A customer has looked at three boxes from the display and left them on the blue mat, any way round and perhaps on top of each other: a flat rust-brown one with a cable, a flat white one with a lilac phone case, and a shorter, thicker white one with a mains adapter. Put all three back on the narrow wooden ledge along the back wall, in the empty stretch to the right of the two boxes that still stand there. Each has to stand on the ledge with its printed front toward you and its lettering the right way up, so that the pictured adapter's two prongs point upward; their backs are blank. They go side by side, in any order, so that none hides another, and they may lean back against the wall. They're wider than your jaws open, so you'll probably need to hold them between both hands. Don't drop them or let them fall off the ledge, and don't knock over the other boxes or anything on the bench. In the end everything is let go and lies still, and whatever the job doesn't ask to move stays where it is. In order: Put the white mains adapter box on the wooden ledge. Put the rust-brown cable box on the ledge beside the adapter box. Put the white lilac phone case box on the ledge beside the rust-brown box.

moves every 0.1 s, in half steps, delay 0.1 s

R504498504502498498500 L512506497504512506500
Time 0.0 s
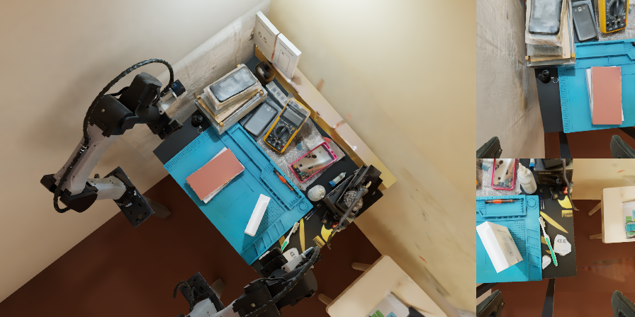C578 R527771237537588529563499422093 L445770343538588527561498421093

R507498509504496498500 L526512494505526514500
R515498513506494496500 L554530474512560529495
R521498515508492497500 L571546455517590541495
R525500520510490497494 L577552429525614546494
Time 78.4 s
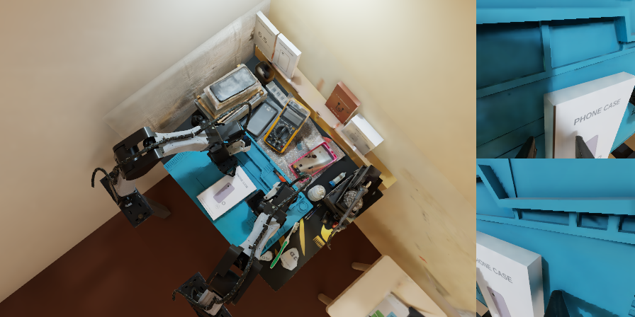C578 R503845290469587537554549431000 L486841314529587460556450434035

R500502496
R500502496
R500502496
R500502496
R500502496
hold
R500500500 L500500498
R500500504500502498500 L502500496
R493500512 L507500488
R489500517500504496500 L511500483502502502500
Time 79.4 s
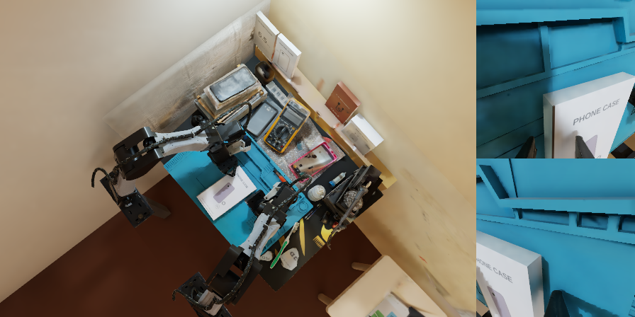C578 R503845290469587538554549432000 L486841314529587460556450434035

R482500525500506498500 L515502479
R478500529500506498500 L518502475502504500500
R476500524498506500500 L517502481
R477500520498506502500 L517500485
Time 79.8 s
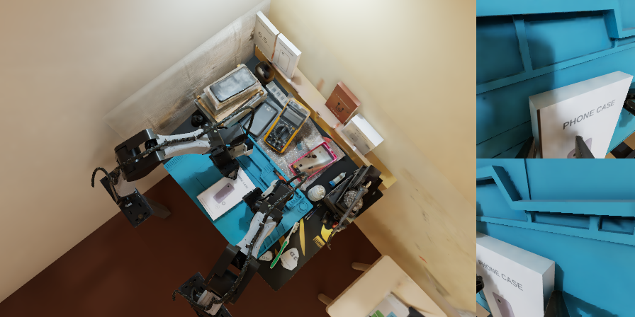C578 R502845293472588538554548430000 L488841311528587459555451432035

R477502514496504504500 L513500487500500502500
R475502508496502506500 L509500487
R474492504495500508500 L501490484500506502500
R470482498495498512500 L495478484500510502500
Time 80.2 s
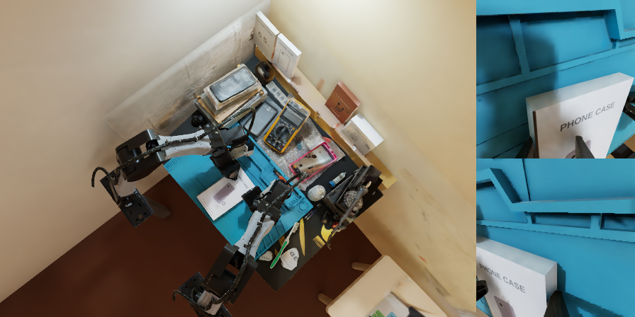C578 R501845293473589537553546428000 L488842310527588460556452432035

R474462500495498512500 L495460484502516500500
R476442502497498512500 L495444484504522496500
R489420515503498508500 L503428492511526489500
R502402530512500505500 L510416499513530483500
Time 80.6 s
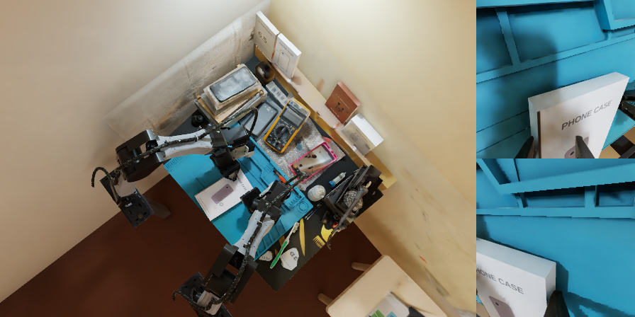C578 R500842291470590532551543426000 L487837310523588459550453427035

R515390545520498499500 L520408507518534477500
R525388552524498496500 L525408512520536473500
R530388556531498492500 L527412514522538471500
R532388560535496488500 L527412514522538469500
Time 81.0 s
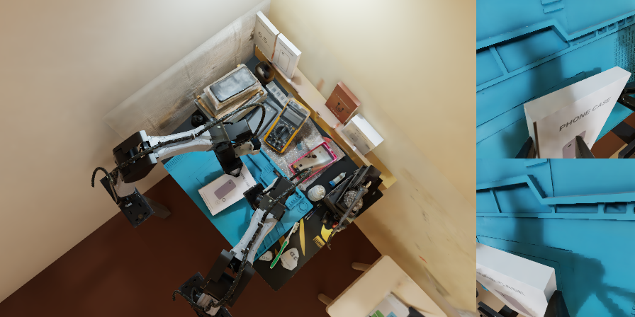C578 R504832294472589535551545427000 L491827313526589463535455418035

R530384560539496483500 L525412512524540468500
R530380560544494477500 L523412512528540464500
R517384551546494473500 L514416503528540464500
R509388547548494471500 L508420495528538464500
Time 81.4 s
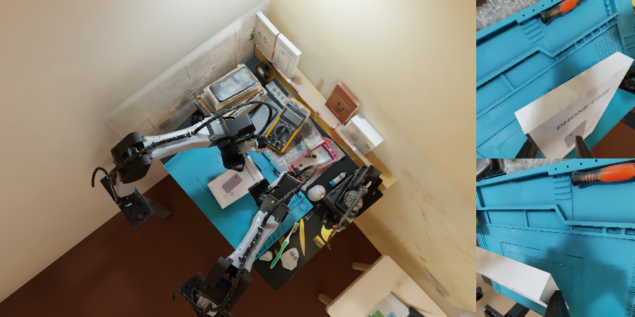C578 R508822298480587544555547432000 L494818315532589468515462409035

R498404536546492473500 L499432488524532468500
R484422525540492477500 L493442482520526471500
R477438520535492480500 L486458475516520477500
R475444516531492482500 L484466473513514481500
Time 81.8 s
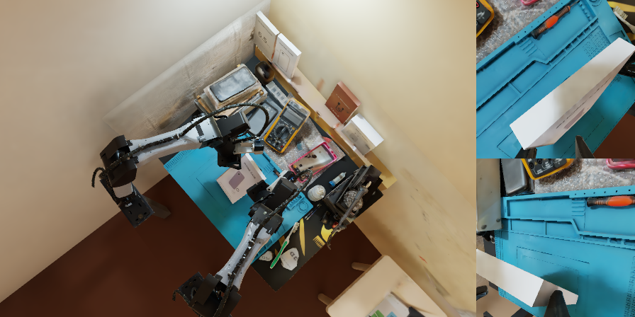C578 R508815297489582556562549439000 L492811315538588472500470405035

R475446514531492482500 L486470475511510483500
R475448512529492482500 L486472475511508485500
R473448512531494482500 L484474475511506485500
R473450510529494480500 L484476475511504485500
